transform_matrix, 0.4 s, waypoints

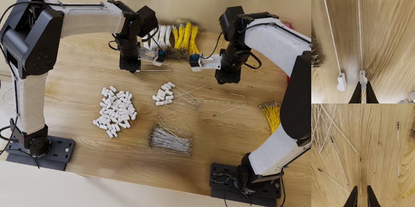R 296 -215 70, 2 1 -100, 100 -6 2, 17. L 319 89 17, -1 0 -100, -99 -16 0, 9. Camera -102 -63 704, 40 6 -91, 16 -99 0
right matrix: 0.057 0.998 0.017 0.296 0.998 -0.057 0.005 -0.215 0.006 0.017 -1.000 0.070; gripper: 0.017
left matrix: 0.161 -0.987 -0.005 0.319 -0.987 -0.161 0.003 0.089 -0.004 0.005 -1.000 0.017; gripper: 0.009

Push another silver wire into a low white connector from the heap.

right matrix: 0.071 0.997 0.008 0.295 0.997 -0.071 -0.001 -0.218 0.000 0.008 -1.000 0.060
left matrix: 0.161 -0.987 -0.004 0.319 -0.987 -0.161 0.004 0.089 -0.004 0.003 -1.000 0.017; gripper: 0.022
